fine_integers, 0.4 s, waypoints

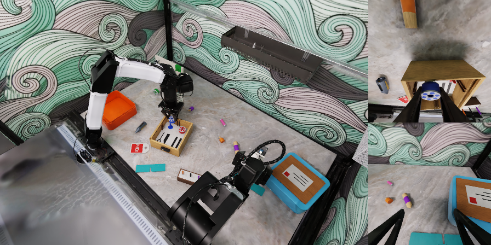R 381 -288 114, 91 13 -39, 13 -99 -4, 95. L 327 127 79, -6 -8 -99, 34 -94 6, 34. Camera -96 -360 821, 46 44 -77, 69 -72 0
38096,-28835,11392,-25317,-1323,-16763,9460,32727,12670,7916,30211,5308,-1151,3447

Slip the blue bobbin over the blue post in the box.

38101,-28829,11413,-25308,-1324,-16772,9460,31624,13122,7602,30416,5522,-1761,2788
